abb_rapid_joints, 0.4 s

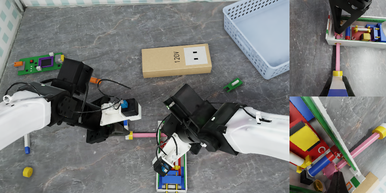R joints 50 102 55 -15 -4 -99, 250 9 36, 25 40 -88, 43 77 47, 0. L joints -18 87 45 -33 35 65, 245 130 75, 5 -61 -79, -100 -8 0, 16. Camera -1 5 713, 47 11 -88, 6 -99 -9
T_ROB_R: MoveAbsJ [50.2,102.1,55.1,-14.6,-4.4,-99.3], vmax, fine, tool0;
T_ROB_R: g_MoveTo 0.0;
T_ROB_L: MoveAbsJ [-17.5,86.7,45.4,-33.2,34.7,64.8], vmax, fine, tool0;
T_ROB_L: g_MoveTo 16.1;

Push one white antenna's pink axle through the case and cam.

T_ROB_R: MoveAbsJ [50.8,103.3,55.4,-14.3,-5.4,-99.4], vmax, fine, tool0;
T_ROB_L: MoveAbsJ [-17.8,81.8,38.6,-26.0,34.7,57.1], vmax, fine, tool0;
T_ROB_L: g_MoveTo 9.4;
